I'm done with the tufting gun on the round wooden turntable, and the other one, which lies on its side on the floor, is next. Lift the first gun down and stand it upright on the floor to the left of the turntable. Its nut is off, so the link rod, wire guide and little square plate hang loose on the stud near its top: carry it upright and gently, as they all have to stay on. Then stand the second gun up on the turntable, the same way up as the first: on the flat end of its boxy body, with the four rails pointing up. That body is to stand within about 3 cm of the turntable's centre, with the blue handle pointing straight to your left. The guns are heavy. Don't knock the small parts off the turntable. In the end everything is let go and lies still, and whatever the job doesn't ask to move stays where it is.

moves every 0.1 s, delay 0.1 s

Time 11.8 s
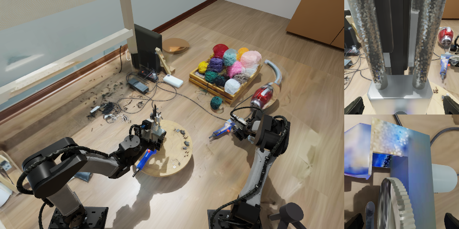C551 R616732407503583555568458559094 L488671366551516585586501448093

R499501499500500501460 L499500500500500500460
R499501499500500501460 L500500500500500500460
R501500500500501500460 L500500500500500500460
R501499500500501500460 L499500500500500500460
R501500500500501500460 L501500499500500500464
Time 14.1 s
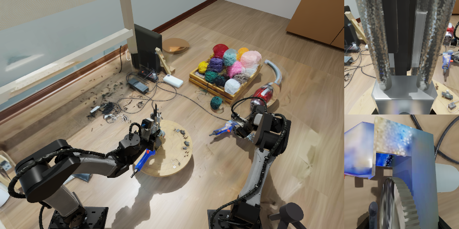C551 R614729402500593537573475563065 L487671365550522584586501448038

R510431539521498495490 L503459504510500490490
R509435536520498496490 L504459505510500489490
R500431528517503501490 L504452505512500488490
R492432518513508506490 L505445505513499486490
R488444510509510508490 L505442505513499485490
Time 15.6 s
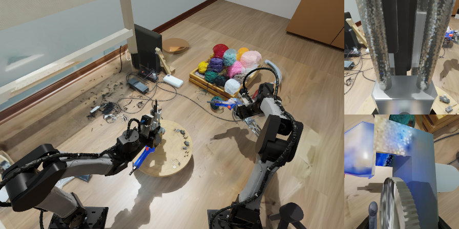C551 R599685403491587548595494530065 L487664365551520584585503448038

R467482485494514518490 L503443505514499483490
R473487488495512515490 L503445505514499483490
R470486487494512516490 L502449504513499484490
R467485487493513517490 L501457502512499485490
R473488490494511514490 L500465501511499487490
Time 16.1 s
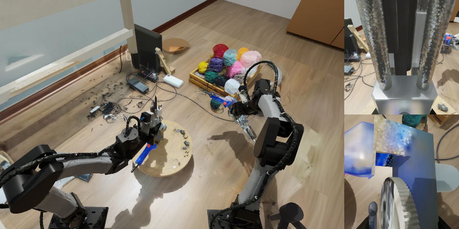C551 R588679397483589543598512514065 L488657366552515584585501448038

R468488489493511515490 L495470504510500488490
R463487489492511516490 L490472506509501489490
R470489492493509514490 L491472505509502489490
R465489491492509515490 L481473508509504490490
R462489490491510516490 L474476510509507491490
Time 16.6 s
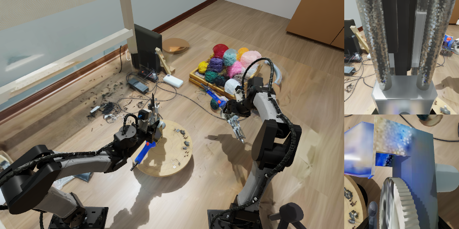C551 R575675392474590535596529498065 L485656369551514585586500449038

R468492491492509514490 L477479507509508492490
R467492489492508514490 L473484506508510494490
R466493489491508515490 L473490504507513495490
R467494489491508515490 L475493503507516496490
R464495488490508516490 L472493504507516497490
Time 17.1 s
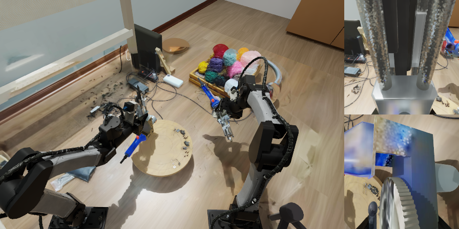C551 R563671389465589530589541482065 L470655377554514583584496446038

R462495486489508516490 L472492504508517498490
R462496485489507516490 L476491502508518498490
R461497484488507517490 L477491502509519499490
R461499483488507517490 L479492504509520499490
R463502483487507517490 L482493505508521499490
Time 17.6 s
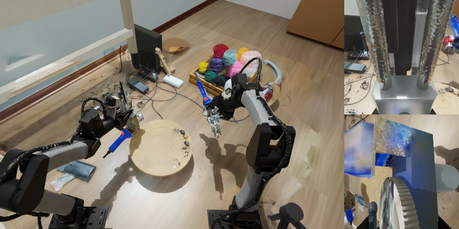C551 R550666386455585527579552468065 L452657382560516579580494441038

R466505482487506516490 L481494510508521500490
R468507483487505515490 L480496511508521501490
R472509485488505514490 L480499509507521501490
R477510488491503512490 L478503508506521502490
R481509490493502510490 L478508506504521502490
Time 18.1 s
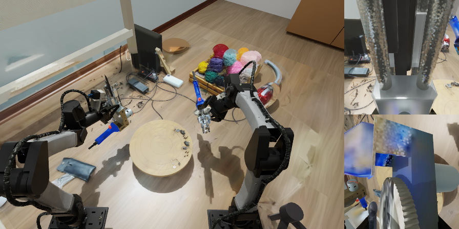C551 R539664381446581522568557454065 L437655390567514573574496433038

R484509493495500509490 L481512504502521502490
R488508496497499507490 L491514499500519501490
R490509497498497506490 L495517496499519500490
R492510497499496505490 L499518493498519499490
R493511496499496505490 L499520493497518499490
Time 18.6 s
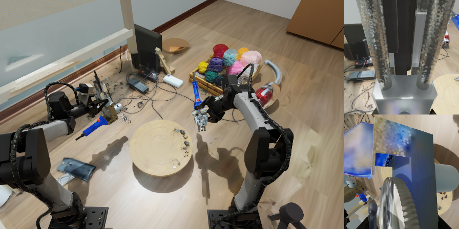C551 R537663380444580522563558449065 L427654395572515568568501427038

R493511496499496505490 L499520492497517498490
R493511496499495505490 L498519491497515498490
R494510496499496504490 L501518490497514497490
R496506498500496503490 L504518489497515497490
R497505500500497502490 L505518489496515496490
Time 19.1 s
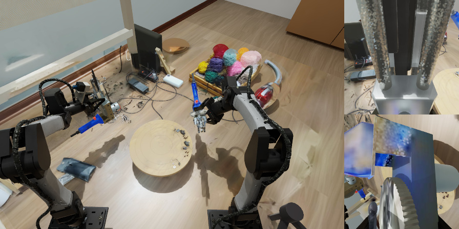C551 R536665379441578520562560449065 L422654397574517566566503425038

R499503501 L505518489496516495490
R500503501 L503518489496516495490
R501504501 L505518487496515495490
R501505500 L508517486496514494490
R500504500 L511517484496514493490
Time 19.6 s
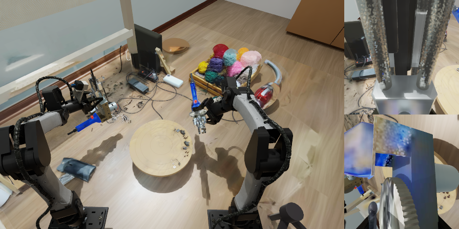C551 R535665379440577520563561452065 L419655399574519564565505424038

R500504500 L513516484496515493490
R500504500 L513516484496515493490
R500504500 L513516484496515493490
R500504500 L512514484496513493490
R500504500 L511507484497512493490
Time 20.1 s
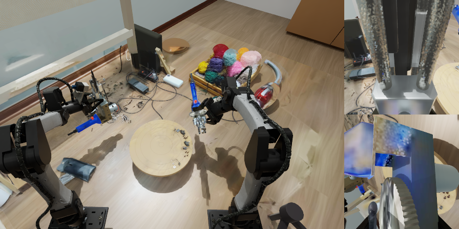C551 R535665379440577520563561452065 L420659399577520561562501422038

R500503500 L511499484499511494490
L510496485501510495490
L509496487501509496490
L508498489500507496490
L506499492500505497490
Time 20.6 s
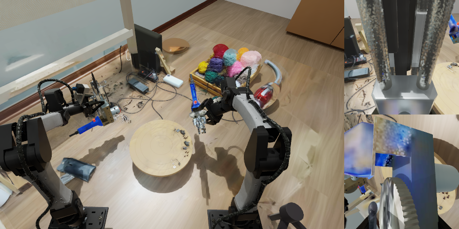C551 R535666379440578519563561451065 L422659396581517556557500418038

L504500494499503498490
L502502496
L501503498
L500503499
hold
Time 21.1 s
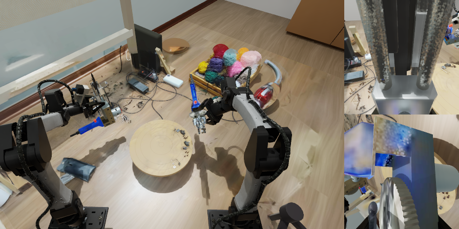C551 R535666379440578519563561451065 L423659395583515553554499416038

hold
hold
R496500498498500500490 L500507500
R492501497495501500490 L500514501
R483503494491501501490 L499528501
R474505491486501502490 L499541502500499501490
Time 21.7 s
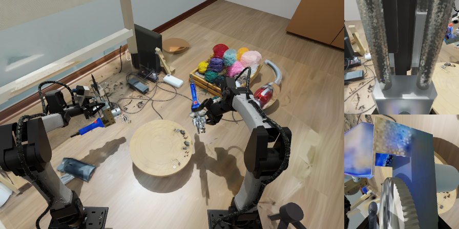C551 R534667379440578517562559448065 L423661394583515553554499416038

R477503492488501502490 L499538502
R473502490486502503490 L499542502
R470500487483503504490 L499541503
R472499488483503504490 L498534504503499502490
R467501486481503505490 L498539503503499502490
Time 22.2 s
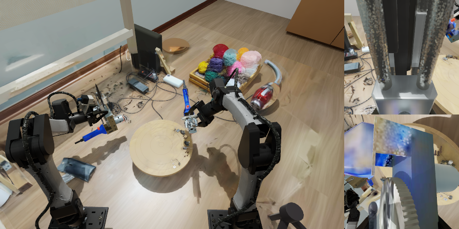C551 R523669376438578505560551439065 L423676394583516553554497416038

R463502482478503506490 L499543502502499502490
R468502482478503505490 L499539502502499502490
R465502479476503505490 L499543501502499502490
R463502477473504505490 L500544500502499502490
R471500478476504505490 L499536501503499502490
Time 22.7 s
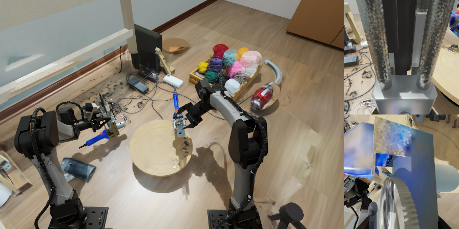C551 R510672373435575492556541428065 L423690395583516553554498416038

R467501476474504505490 L500532500502499502490
R464501473471504506490 L500527499
R471499476475503505490 L500520500502499502490
R466499474473503506490 L499519500502499502490
R464498471470503506490 L499519500
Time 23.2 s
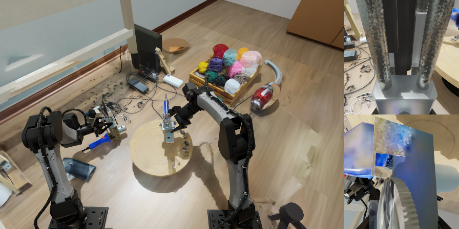C551 R497675370431569479552528419065 L423699394583516553554499416038

R470496474472503505490 L500517500
R470498473472503505490 L500514501
R474499472472503505490 L499510501
R478498474474503504490 L499507501
R484501478477503504490 L499507501
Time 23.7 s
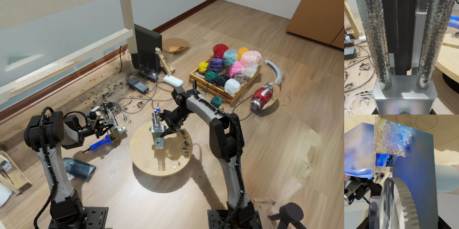C551 R486679366428562469549514414065 L423701394583515553554500416038

R489503480480502504490 L499507501
R493502482482502504490 L499507501
R495503481483501503490 L499506501
R499502480483501502490 L499504502
R500504478483500502490 L499501502
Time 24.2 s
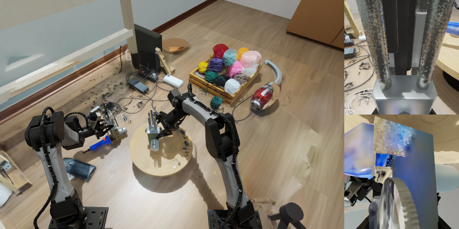C551 R482681366426559468547512413065 L423703394583516553554500416038

R501505476483500502490 L499500502
R501507476483500501490 L499500502
R501509476483500501490 L499500502
R501507476483500501490
R501505476483500501490
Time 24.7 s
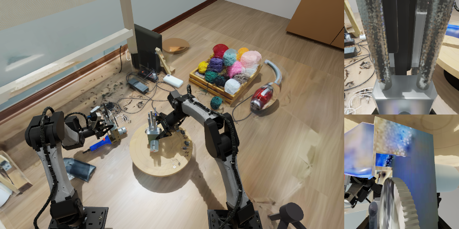C551 R482684366426559468547512412065 L423703394583516554554501416038

R501502476483500501490
R501500476483500501490
R501499476484499501490
R502500475483499501490
R502499475483499501490
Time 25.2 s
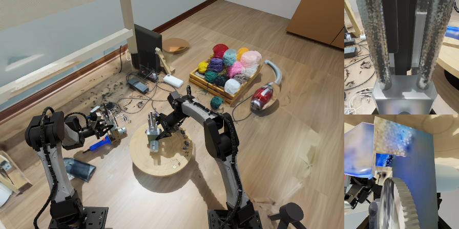C551 R482685366425558468547512412065 L423703394583516554555501416038

R502499476484499501490
R502499479486499500490
R502497484489500500490
R501497488491500501490
R501496491493500501490
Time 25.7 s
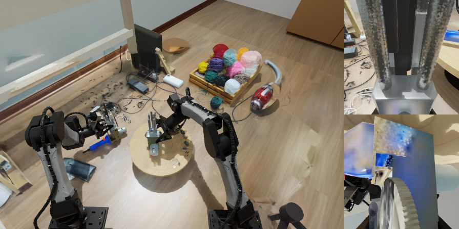C551 R482685362426556463547504412065 L423703394583516554555501416038

R501496493494500501490
R500496495496500502490
R499496498497500503490
R498496499498500503490
R498496499498500503490
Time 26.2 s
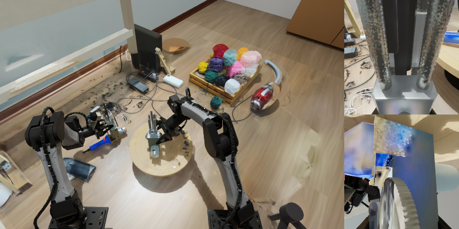C551 R483686361427555461547500412065 L423703394583516554555501416038

R498496499498500503490
R498496499498500503490
R498496499498500503490
R498495499498500503490
R497495499498500503490
R497496499499500503490
R497496499499501503490
R498496500499501503490
R498496500499501503490 L500507499496498500490
R498496500 L499515498492496500490
R501505499499500499490 L498520497490495499490
R504515499500500495490 L499524495488495499490
R507520499500500492490 L498523494488495499540
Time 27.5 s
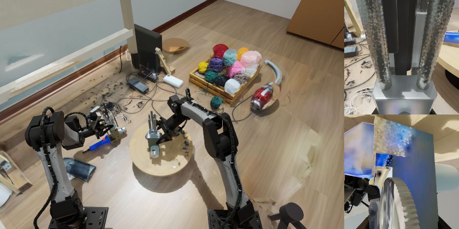C551 R483686361426555460547500412065 L423704395582517554555500417038

R510526500500500490490 L497523494489495499540
R510526498500500490529 L496523493488495499540
R511525497500500490529 L496536486481494498519
R513525495501500490525 L490542480476491497515
R518531495502500485500 L484542476475489496506
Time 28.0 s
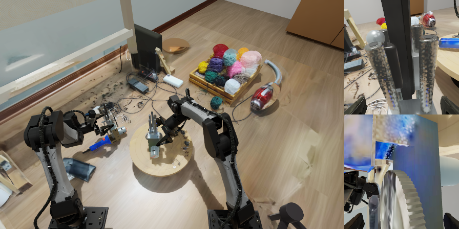C551 R481683360423549459547501412092 L422696397584512554552514416093

R521534495503500483500 L476535470475486496500
R522537497503500481500 L473531463475485495500
R522539497503500481500 L476532464475485494500
R525538500503500481500 L482527464475486493500
R528536503503499481500 L487524464475487492500
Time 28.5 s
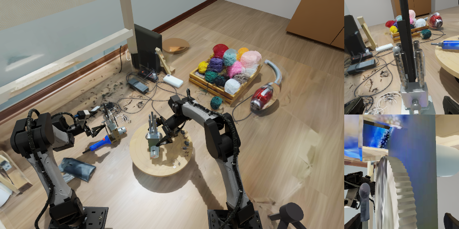C551 R481680358422547459547501412092 L411688391578510562560518422093

R530533505503499482500 L489518462475487492500
R529533505503499481500 L492525469475488491500
R536524509503500483500 L496517466474488490500
R543515512502501485500 L499511462473488489500
R549498516502506487500 L509499457472490488500
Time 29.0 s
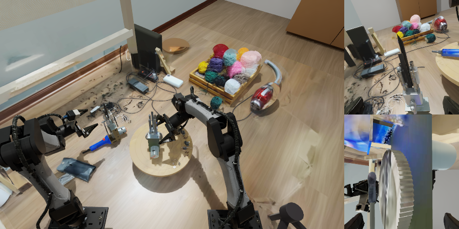C551 R486676362420545461546504411092 L408673381574508566563525426093

R552487516501511488500 L516493458473493488500
R553492510503511486500 L525510465470496486500
R551500506505511484500 L530529472465498484500
R551516504504511482500 L532541478462500483500
R542533504501508480500 L524550484462498483500
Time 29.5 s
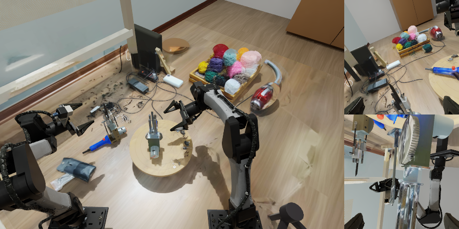C551 R501657368412541477531513406092 L418650370578505562557534425093

R544539508503508479500 L524548485463498485500
R547541509505509478500 L527547486463499486500
R555539508507510478500 L535542486464501488500
R548538508507508477500 L526545490465499489500
R546539509508507477500 L524545492465498490500
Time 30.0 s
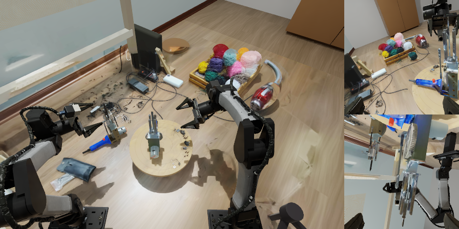C551 R514653370409541491519519404092 L432643364586505551547530417093

R544543509507507476500 L525544494464498491500
R548545508506508475500 L531540493465500492500
R544544508504508475500 L523542496466498493500
R538544508503507476500 L522543502466497495500
R532546506501505476500 L526543505466498496500
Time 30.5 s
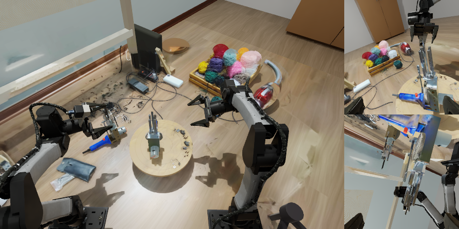C551 R524651372409542502512529405092 L444639358592504538536527411093

R531547506500505477500 L533540505467500497500
R530548506499505477500 L525543508467497498500
R527547504498505477500 L520546513468496500500
R523547503497504477500 L518549516469495501500
R521547503497503477500 L518550518469495502500
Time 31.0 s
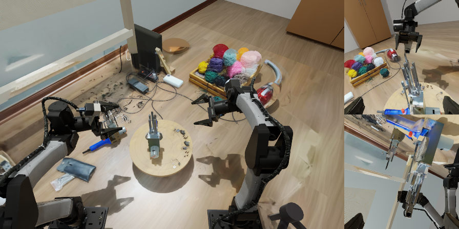C551 R527651373410543505510532406092 L457635354597503523522525406093

R521548503496503477500 L517552518469494503500
R521548503496503477500 L513552519470493504500
R520546503496504478500 L508553519470491504500
R519541504496503480500 L506555519469491504500
R517534505497503482500 L505557519469490505500
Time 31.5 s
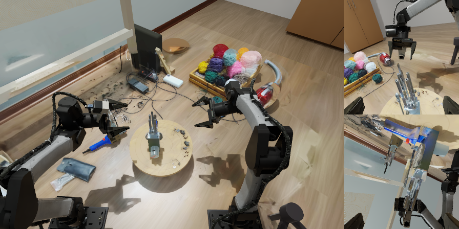C551 R528655373412548505511530405092 L464634354599503516514524404093

R515528505498502484500 L506556520470491505500
R512523504499502486500 L507555520470491505500
R510517503499502488500 L507555520470491505500
R508512502500502490500 L505555519471490506500
R506509501500501493500 L502555519471489506500
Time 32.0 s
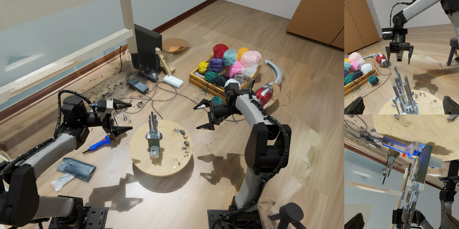C551 R531661374418556506512528405092 L467635354599503512511523403093

R504506501500501495500 L500555519471489506500
R502503500 L499556519471488506500
L499557519471488506500
L499556519471488506500
L498554516472489506500
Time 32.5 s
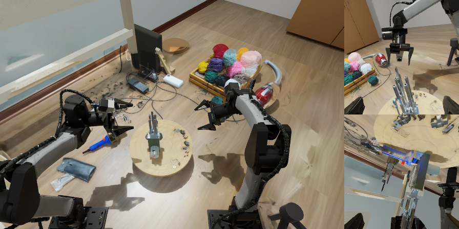C551 R532663374421560507513528405092 L468637356599504513512520403093

R499499499 L497546511475490505500
R499499499 L497534507480492504500
R499499499 L498523505485494503500
R499499499 L498515502488497502500
R499498499 L499511500491499502500
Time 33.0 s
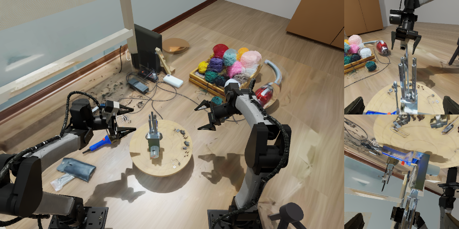C551 R532663374421561507513527405092 L467646359597510521520505402093

R499498499 L499508498493500501500
R499498500 L500505498496500501500
R499498500
R499498500
R499498500 L500498499
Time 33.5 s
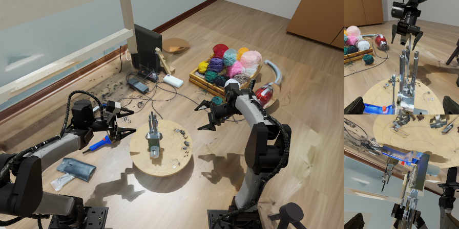C551 R532663374421561507513527405092 L467649359597512521521497402093

R499498500 L500497500
R499498500 L500497500
R500498500 L500497500
L500497500
L500497500
L500497500
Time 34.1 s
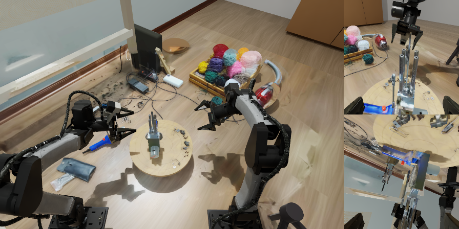C551 R532663374420560507513527405092 L467649359597513521521498402093

L500497500
L507498500501503499500
L515499500501504499500
L529500501501508499500
L535500503501509499500
L528498505501506499500
L523498506502504499500
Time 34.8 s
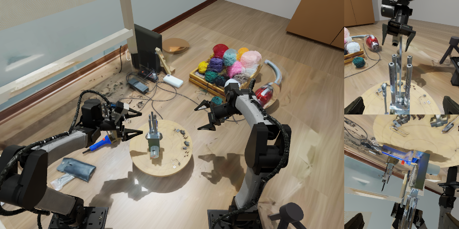C551 R532663374420560507513527405092 L477651358599512509510497401093

L520497507502503500500
L520498508501503500500
L519499507
L515501506500501500500
L512501506
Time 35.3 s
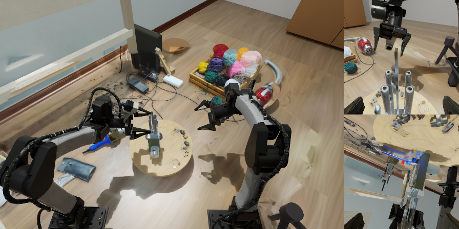C551 R532663374420560507513527405092 L484651359599512503504498400093

L510500506501500500500
L510499506501500499500
L510499506501501499500
L510499506
L507498506
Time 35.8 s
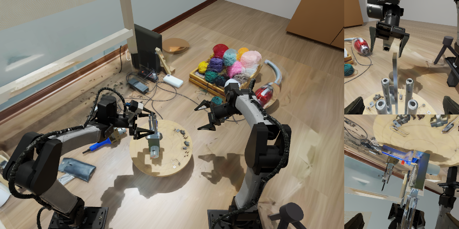C551 R532663374420560507513527405092 L488652359599512501501498400093

L505497505
L503498505
L502499505
L502499505
L502499505
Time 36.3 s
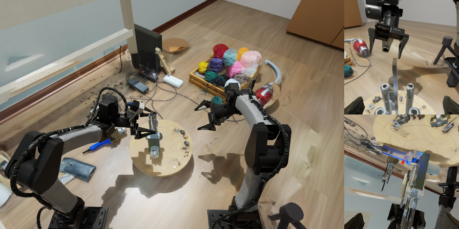C551 R532663374420560507513527405092 L488651359599512500501499400093

L502499504
L501499503
L501499502
hold
hold
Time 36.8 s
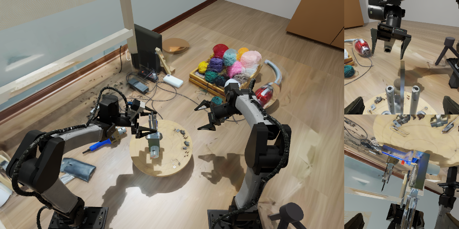C551 R532663374420560507513527405092 L489651361599512502502499400093

hold
hold
L500500499500500500460
L500500499500500500460
L500500499500500500460
L499500500500500500460
